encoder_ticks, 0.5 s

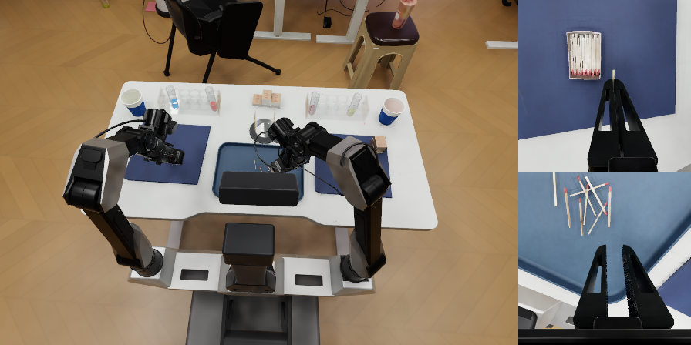R joints 40 115 -85 49 -2 11, 285 -102 64, 20 11 -97, 48 -88 0, 14. L joints -9 100 -59 27 -2 4, 319 269 65, 40 -10 -91, -23 -97 0, 0. Camera -177 -21 909, 47 1 -88, 2 -100 1
2502,3360,1083,2610,2022,2170,14,1948,3191,1380,2350,2026,2089,0

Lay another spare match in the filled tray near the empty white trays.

2492,3391,1115,2544,2023,2162,14,2017,3259,1344,2319,2001,2153,0
